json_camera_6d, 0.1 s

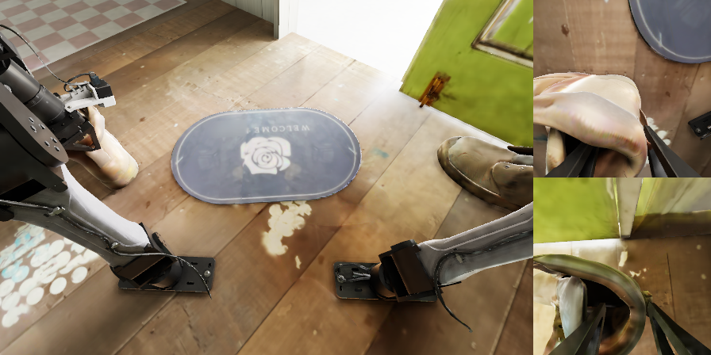R 672 12 407, 38 16 91, 67 63 -39, 57. L -402 -84 529, 7 42 91, 75 58 -32, 57. Camera 546, -3 -52 -85
{"right": {"position": [0.672, 0.012, 0.407], "rotation": [0.638, -0.760, -0.125, 0.673, 0.629, -0.390], "gripper": 0.057}, "left": {"position": [-0.402, -0.084, 0.529], "rotation": [0.656, -0.704, 0.271, 0.751, 0.576, -0.322], "gripper": 0.057}}

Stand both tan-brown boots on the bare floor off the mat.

{"right": {"position": [0.660, 0.030, 0.428], "rotation": [0.681, -0.731, -0.044, 0.680, 0.653, -0.333], "gripper": 0.058}, "left": {"position": [-0.392, -0.082, 0.537], "rotation": [0.635, -0.736, 0.233, 0.758, 0.536, -0.371], "gripper": 0.058}}
